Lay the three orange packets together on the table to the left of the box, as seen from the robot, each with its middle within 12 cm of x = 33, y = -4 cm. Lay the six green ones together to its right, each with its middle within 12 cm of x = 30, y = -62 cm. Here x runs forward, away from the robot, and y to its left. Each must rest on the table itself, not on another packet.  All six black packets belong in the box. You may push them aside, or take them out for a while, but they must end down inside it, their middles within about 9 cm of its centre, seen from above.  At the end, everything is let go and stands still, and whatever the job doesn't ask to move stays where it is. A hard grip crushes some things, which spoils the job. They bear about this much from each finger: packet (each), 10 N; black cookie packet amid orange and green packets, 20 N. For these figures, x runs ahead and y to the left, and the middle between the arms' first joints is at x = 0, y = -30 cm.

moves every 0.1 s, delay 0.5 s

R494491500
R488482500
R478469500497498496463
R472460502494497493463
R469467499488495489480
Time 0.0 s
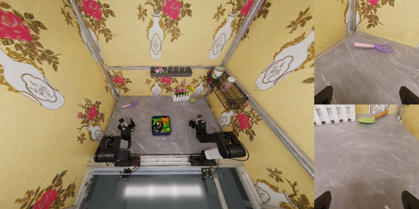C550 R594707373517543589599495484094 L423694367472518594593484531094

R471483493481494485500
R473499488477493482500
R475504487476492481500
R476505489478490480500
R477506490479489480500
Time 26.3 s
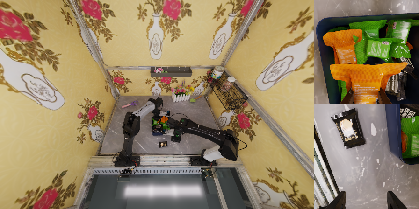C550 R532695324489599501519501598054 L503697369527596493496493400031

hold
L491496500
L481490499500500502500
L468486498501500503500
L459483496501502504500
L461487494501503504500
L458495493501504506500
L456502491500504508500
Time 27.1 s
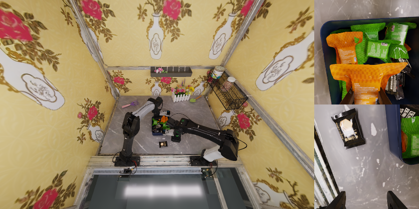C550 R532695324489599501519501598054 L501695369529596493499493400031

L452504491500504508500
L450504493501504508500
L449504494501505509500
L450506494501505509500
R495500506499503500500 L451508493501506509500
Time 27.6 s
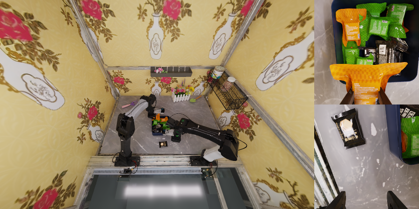C550 R532695324489599501519501598054 L488689369527596495501495400031

R490500512499507500500 L450509492500506509500
R486499517499510501500 L450508492500506509500
R484498520499514502495 L450509493501505509500
R484497522499518502495 L450511492500505509500
R483497523499519502495 L452512492500506509500
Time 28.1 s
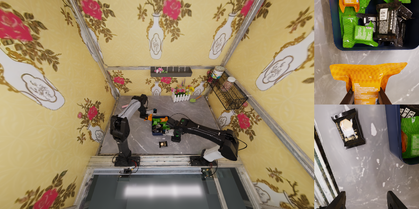C550 R532695324489599501519501598054 L469689368521598497502496400031

R484498522499520502495 L454518495501506509500
R486498520498521502495 L456524496501506509500
R487498519498521502495 L457527496501506508500
R487498519498521502500 L463533499501506508500
R487499518498521502500 L468538500502506508500
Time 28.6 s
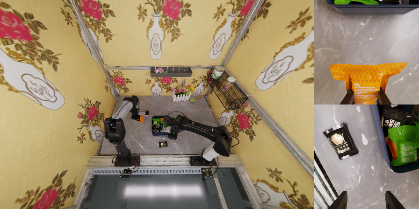C550 R526695331490599501532502595049 L450690366515599498503497400031

R488499518497521502500 L473541501502506507500
R487499520497523502500 L480542502502505506500
R485499522497526503500 L484543504502505506500
R483499523496528503500 L489540504501504505500
R482499523496529503500 L491538502499504504500
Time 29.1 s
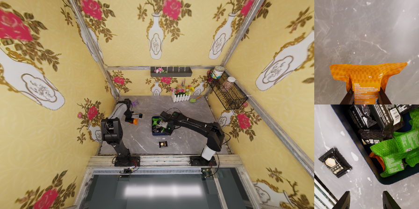C550 R519694338488599503552504585042 L435700364508600497502497400031

R482499523495530503500 L492531501499503504500
R483499523495530503500 L493527499498503504500
R484500523494530503500 L494521498498503503518
R484500523494530503500 L495517497497503503519
R483502523494530503500 L495515495496503503511
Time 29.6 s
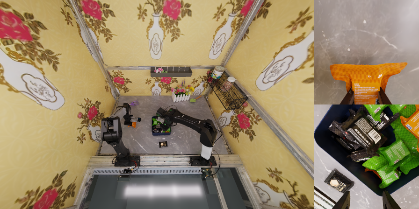C550 R512694346487599505574507567042 L431712364505600501500501400031

R482503523494530503500 L496515493495502503500
R481506525494530503500 L496507492495502503500
R481509527494531503500 L496498492495502503500
R483517526494528502500 L496486493495502502500
R486523523494524501500 L497478494496502502500
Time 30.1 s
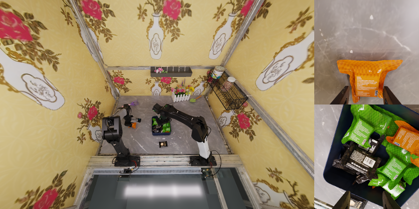C550 R504694356485599506592512538042 L430715366504600504500504400049

R489524518494519500500 L497474495497502502500
R494517512495513500500 L497481493497502502500
R499509507497509500500 L494481492497502501500
R503502502497506500500 L492482493498502501500
R503500502498504501500 L491482494
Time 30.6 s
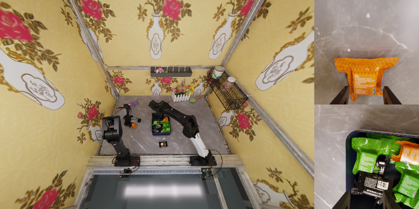C550 R493699367483598508599517504042 L429711366503600502499502400049

R503500503499503501500 L493483495
R503501503 L495484495
R502501503 L495486496
R501501502 L495486496
L495486496
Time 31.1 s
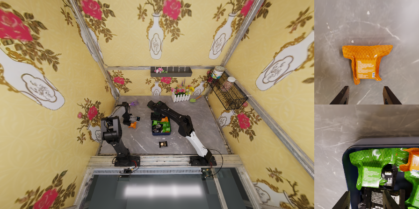C550 R492702368484599506599516496042 L428706365503600500499500400049

L495487496
L496490496
L498492496
L499494496
L499494497
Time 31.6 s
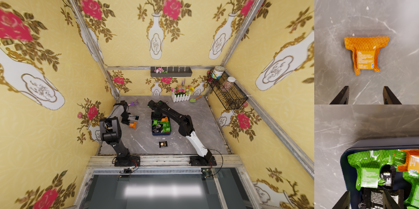C550 R493702369484599506598517494042 L426702365503600500499500400049

L499494498
L499494498
L499495498
L499497499
hold
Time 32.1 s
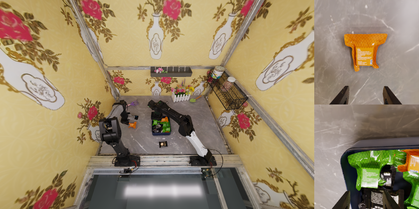C550 R493702369484598506598517494042 L426701365503600499499499400049

hold
hold
hold
hold
R501503499
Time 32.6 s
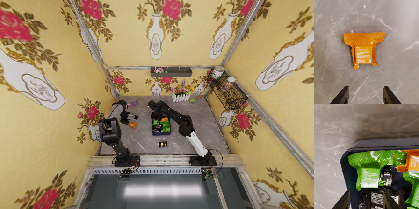C550 R492702369484598506598517494042 L425700364503600500497500400049

R502506499
R502506499
R500500501
R498495502503500503500
R498492503503500503500
R498490503503500504500
